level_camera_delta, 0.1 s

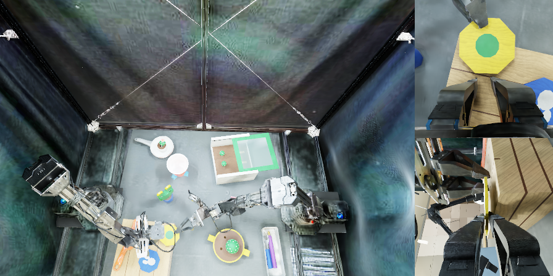R -105 1119 105, -90 6 -43, 5 100 3, 3. L -192 1122 88, 45 89 6, 14 0 -99, 18. Camera 1220, 2 90 43, 100 -2 0

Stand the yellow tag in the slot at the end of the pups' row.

R509463517494509493497 L504499498500500500499
